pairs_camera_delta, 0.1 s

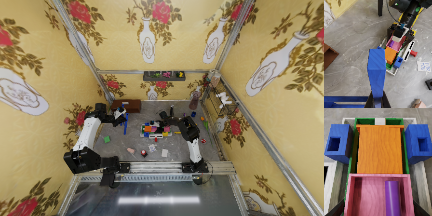R -65 211 959, -65 51 56, -3 -75 66, 78. L -296 94 765, 63 14 76, 53 64 -56, 10. Camera 893, -1 -65 -76

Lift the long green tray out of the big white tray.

R: position x=+1 y=-26 z=-33 rotation rx=-0.5 ry=+0.2 rz=-0.1 grip=-41 | L: position x=+0 y=+0 z=+0 grip=-10
